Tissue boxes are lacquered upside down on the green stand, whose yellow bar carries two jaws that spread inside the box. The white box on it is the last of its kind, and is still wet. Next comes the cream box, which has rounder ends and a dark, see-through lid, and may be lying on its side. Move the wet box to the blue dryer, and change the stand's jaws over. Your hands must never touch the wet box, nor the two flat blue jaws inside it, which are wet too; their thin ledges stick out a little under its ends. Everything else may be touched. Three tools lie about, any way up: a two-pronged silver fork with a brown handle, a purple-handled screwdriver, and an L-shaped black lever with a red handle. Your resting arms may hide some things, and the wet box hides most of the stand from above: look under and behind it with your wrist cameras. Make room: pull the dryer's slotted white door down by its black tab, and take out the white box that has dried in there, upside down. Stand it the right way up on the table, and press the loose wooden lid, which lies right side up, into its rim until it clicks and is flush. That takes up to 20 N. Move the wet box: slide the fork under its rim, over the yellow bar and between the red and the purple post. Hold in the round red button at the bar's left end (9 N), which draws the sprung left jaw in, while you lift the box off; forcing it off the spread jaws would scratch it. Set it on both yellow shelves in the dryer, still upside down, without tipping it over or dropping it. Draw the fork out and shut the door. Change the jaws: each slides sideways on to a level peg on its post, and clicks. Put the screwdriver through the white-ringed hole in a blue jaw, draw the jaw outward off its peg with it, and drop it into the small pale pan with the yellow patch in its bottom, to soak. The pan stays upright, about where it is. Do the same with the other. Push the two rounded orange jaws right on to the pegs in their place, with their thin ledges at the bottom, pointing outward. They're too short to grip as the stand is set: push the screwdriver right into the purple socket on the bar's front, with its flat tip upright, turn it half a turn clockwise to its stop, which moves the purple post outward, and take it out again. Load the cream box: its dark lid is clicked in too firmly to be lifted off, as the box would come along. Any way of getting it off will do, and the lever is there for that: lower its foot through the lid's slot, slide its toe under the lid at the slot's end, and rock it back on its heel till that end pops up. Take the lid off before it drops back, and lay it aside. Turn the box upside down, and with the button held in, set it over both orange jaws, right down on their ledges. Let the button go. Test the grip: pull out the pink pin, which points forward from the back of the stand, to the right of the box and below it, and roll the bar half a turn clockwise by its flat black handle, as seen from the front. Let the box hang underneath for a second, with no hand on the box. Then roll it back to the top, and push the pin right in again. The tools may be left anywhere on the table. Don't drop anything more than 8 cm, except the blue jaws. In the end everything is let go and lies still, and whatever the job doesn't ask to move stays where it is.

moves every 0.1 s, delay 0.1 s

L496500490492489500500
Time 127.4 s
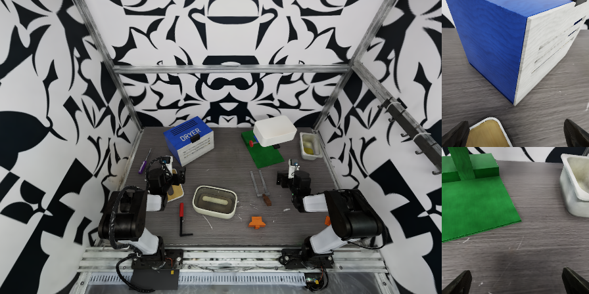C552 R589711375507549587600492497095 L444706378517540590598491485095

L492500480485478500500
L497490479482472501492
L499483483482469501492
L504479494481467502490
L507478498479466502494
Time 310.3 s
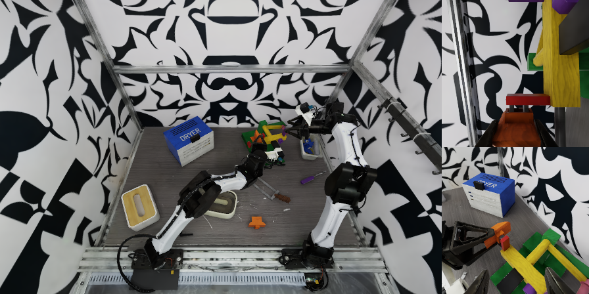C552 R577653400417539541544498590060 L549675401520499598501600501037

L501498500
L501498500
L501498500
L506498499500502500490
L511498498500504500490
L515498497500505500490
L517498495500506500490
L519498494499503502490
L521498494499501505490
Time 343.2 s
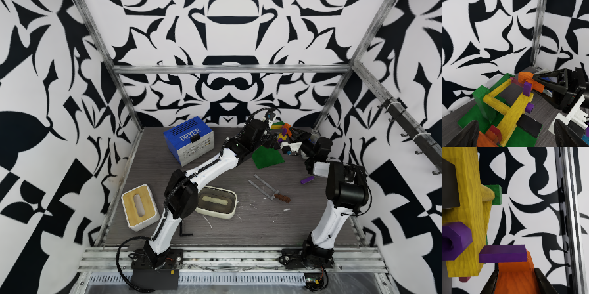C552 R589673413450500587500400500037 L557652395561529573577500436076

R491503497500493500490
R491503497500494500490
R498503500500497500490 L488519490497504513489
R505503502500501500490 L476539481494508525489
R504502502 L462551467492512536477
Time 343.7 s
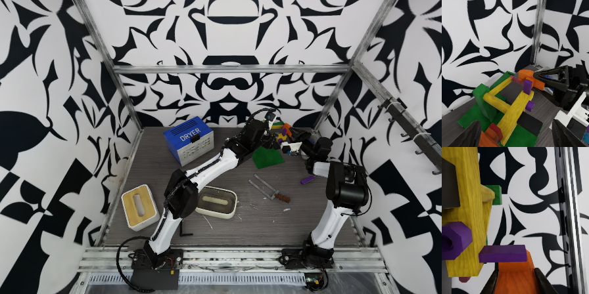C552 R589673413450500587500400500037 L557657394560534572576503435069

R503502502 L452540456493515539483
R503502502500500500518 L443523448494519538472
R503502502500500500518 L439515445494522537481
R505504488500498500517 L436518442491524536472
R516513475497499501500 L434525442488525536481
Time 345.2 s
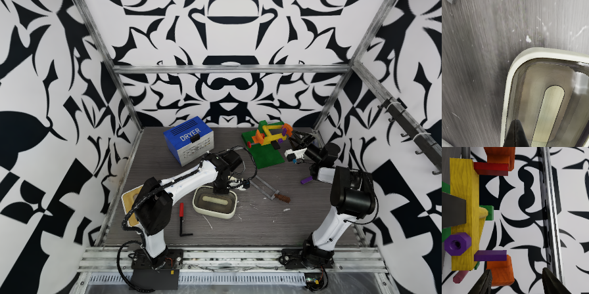C552 R587668401439495579497400491054 L503700342507599510490511401000

R532522507491513503500 L474494474491510506500
R532522507491513504500 L479491480494508505500
R528521506492512503500 L485489486496505503500
R518519505493509503500 L488488489497503501500
R508517503494505503500 L490489491
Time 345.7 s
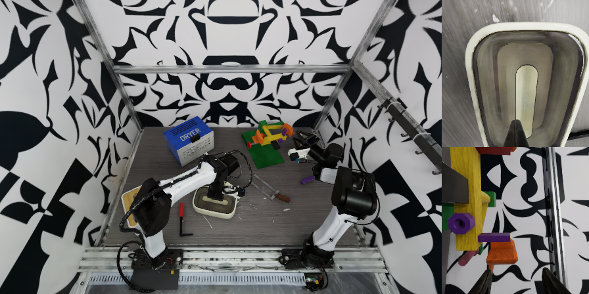C552 R593670402445496584498400494054 L497702337500600503479503402000

R503514502495503502500 L490489491
R501510501497501501500 L491488491
R500505500 L491488491
L492490493
L494494495
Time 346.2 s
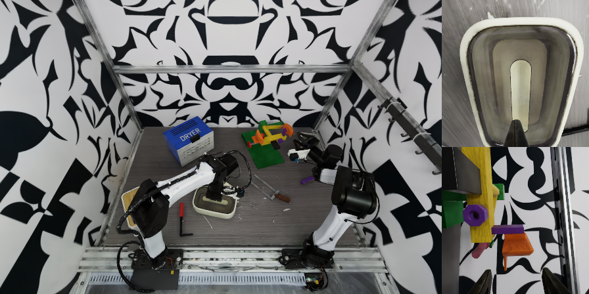C552 R595674403449500586499400500054 L496700336500600502478502402000

R499498499 L497499497
R498497499 L499501498
R499498499
R499498499
R499498499 L501502501
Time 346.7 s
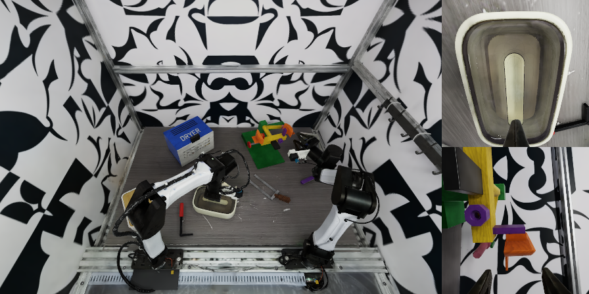C552 R595674403449500586500400500054 L495699335500600501478501402000

R499498499 L501502501
R499498500
hold
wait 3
L502512505502499499500
L504524508503499498500
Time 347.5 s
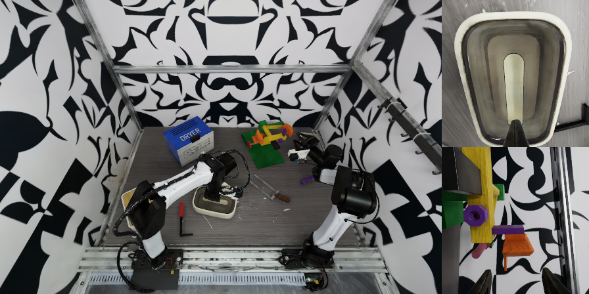C552 R595674403449500586499400499054 L495699334500600501478501402000

L503530507503499499500
L503529507503499499500
L502525505502499500500
L500523502500499501500
L500515502
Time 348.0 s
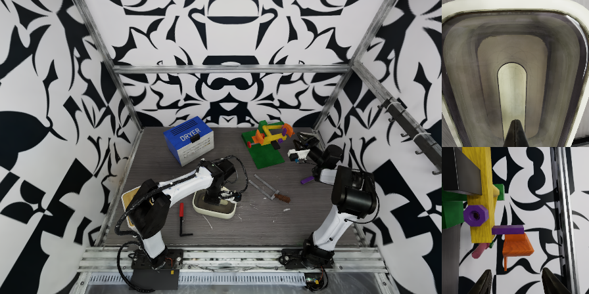C552 R595674403449500586499400499054 L494709334500600501478501402000

L500509503
L501504504
L501504503
L500504502
L500503502
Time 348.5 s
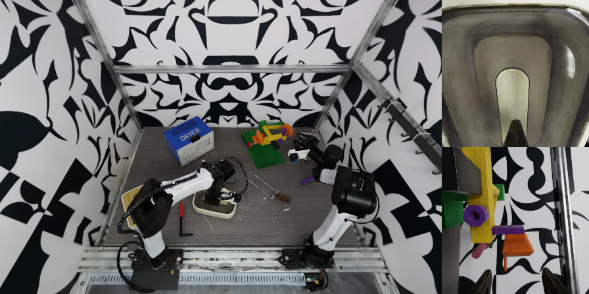C552 R595674403449500586499400499054 L494711334501600501478501402000

L500503501
L500502501
L500500502
hold
hold
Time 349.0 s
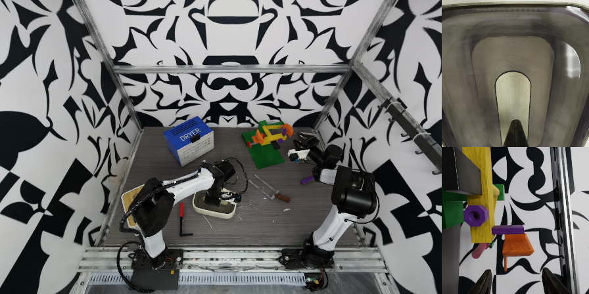C552 R595674403449500586499400499054 L494712334500600501478501402000

L500499501501500500536
L500499501501500500536
L500499501500500500525
L500499501500500500525
L500499501500500500525
L500499501500500500525
L500499501500500500525
L500499500500500500525
L500499501500500500525
R496498484492498510500 L499483498500500501525
R491497469485495520500 L499467496500500501525
R483492452477493530511 L510460506506495496525
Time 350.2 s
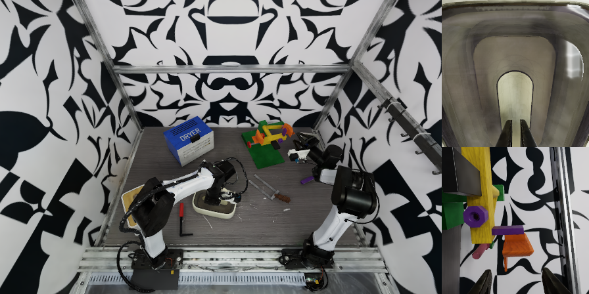C552 R594674401448500585503400502054 L494711335499600501479500402010

R479484444474493536511 L521460516512491490525
R473480443471492539514 L530462523517486485525
R470482445468491541508 L536459529520482480525
R470487449465491541513 L547449536524478473525
R471492452463492542509 L554440541527474467525
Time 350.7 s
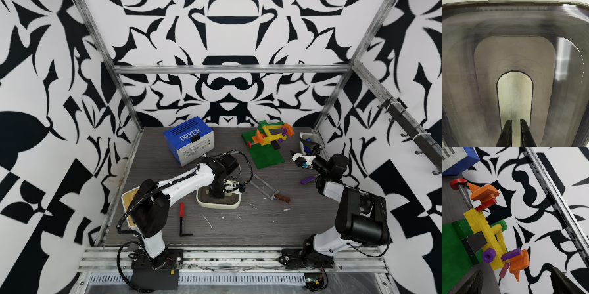C552 R586665382441500581539413529074 L500702341506599512494512401010

R472494455461492541512 L558430544527472462525
R471496458460492541508 L561423545527472458525
R472497462460492539508 L560416543526473455525
R472499464460492538500 L559411541525474452525
R476501471461494536500 L555410537522477452525
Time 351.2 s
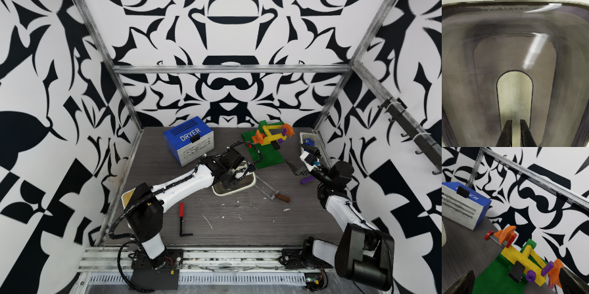C552 R575656365433499575566453558090 L516689354529587540533530410010

R479502476463496533500 L552408535521479452525
R482497482468496529500 L546408531519482454525
R483493486472496525500 L542409526518485456525
R486494491476497522500 L537413521516488459525
R487494494479498519500 L533417517516490462525
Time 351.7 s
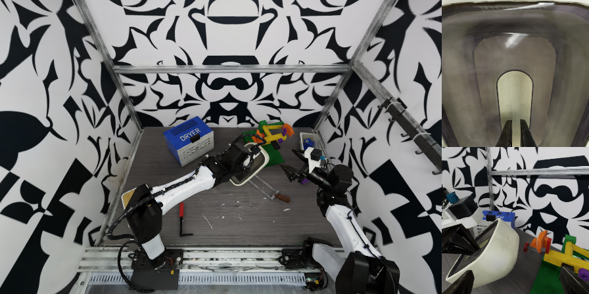C552 R567652357427499569569499573091 L530674363547567558563521426010

R489495498481499517500 L530419515515492464525
R489495502481499516500 L528420514515493465525
R491497502485499513500 L522429513513494469525
R492500501488498510500 L518438511512495474525
R496503501492499506500 L514447508511497479525
